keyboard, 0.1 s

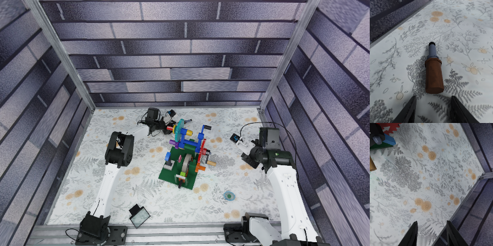R 275 686 396, -6 81 58, 60 -44 67, 39. L -58 890 703, 79 49 37, 43 -1 -90, 48. Camera 903, 0 78 63, 100 0 0

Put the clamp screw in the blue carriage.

L> d4 f3 w1 x1
